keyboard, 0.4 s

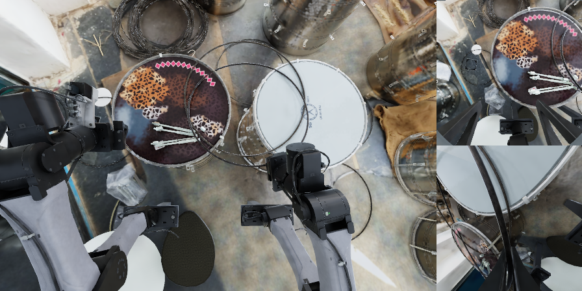R 187 588 50, -11 90 43, 22 44 -87, 9. L -267 501 126, 2 89 46, 100 -1 -1, 92. Camera 1110, 5 99 17, 100 -5 0

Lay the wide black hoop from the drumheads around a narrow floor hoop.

R> a1 r26 w7 i2 j1 x5
